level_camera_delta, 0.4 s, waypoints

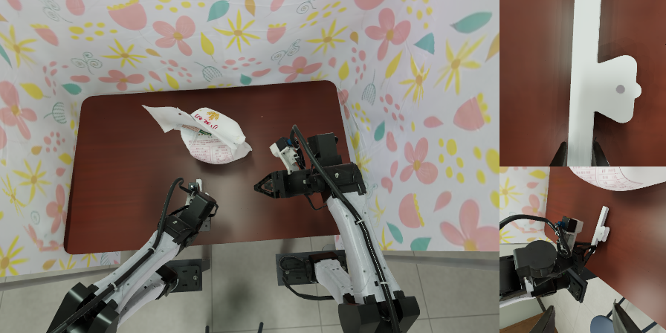R 32 673 156, -80 60 5, 59 77 25, 45. L -180 881 107, -6 94 32, 100 5 3, 18. Camera 909, -1 95 30, 100 1 0

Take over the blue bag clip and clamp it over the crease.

R500500500500500500499 L574401475517480463483
